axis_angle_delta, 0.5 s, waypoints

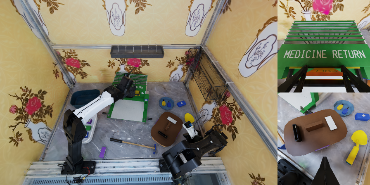R 149 -375 121, 57 34 -75, 52 -86 0, 0. L 452 0 237, 75 -12 -64, -17 -99 -1, 81. Camera -130 -64 895, 64 -2 -77, -2 -100 1

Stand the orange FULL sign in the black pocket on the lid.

right position: 0.0 0.0 0.0
left position: 0.2 0.1 1.2; rotation: -0.24 -0.94 0.23 2.1; gripper: 8.2
